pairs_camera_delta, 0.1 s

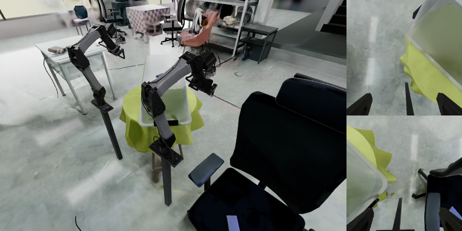R 171 -131 926, 35 43 83, 74 42 -53, 92. L -417 -469 1330, 34 43 84, 74 43 -52, 92. Camera 820, 0 -76 -65

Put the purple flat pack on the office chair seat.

R: position x=-8 y=-13 z=+11 rotation rx=+1.0 ry=-4.5 rz=-3.4
